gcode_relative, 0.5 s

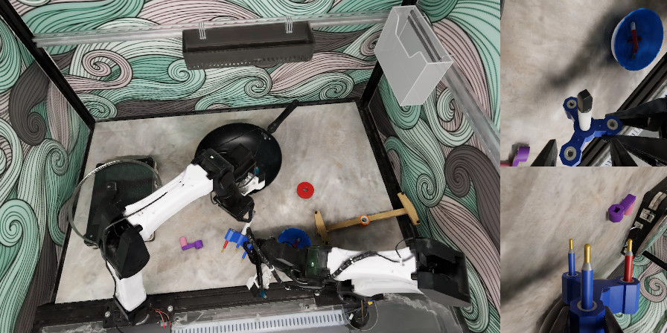R 135 -30 100, 50 61 -62, 1 71 70, 24. L 210 -18 160, -18 -27 -95, -71 -64 31, 42. Camera -116 -31 968, 52 -2 -86, -9 -100 -3

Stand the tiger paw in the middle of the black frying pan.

T1 G91 G1 X0.0 Y0.0 Z0.0 A0.0 B0.0 C0.0 S0.0
T2 G91 G1 X-0.5 Y0.0 Z-0.9 A0.0 B0.1 C0.1 S42.2
